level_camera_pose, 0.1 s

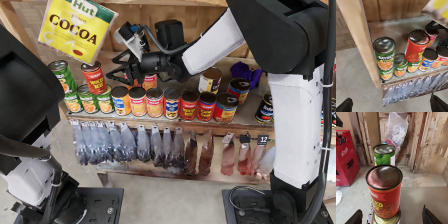R -157 331 476, -98 18 8, 9 0 100, 66. L -337 272 338, 28 48 83, 95 -1 -31, 86. Camera 494, 0 74 67, 100 0 0
R461583369402518508509500600066 L416568334528548583595499469086

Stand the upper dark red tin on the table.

R460584369402519508509501600065
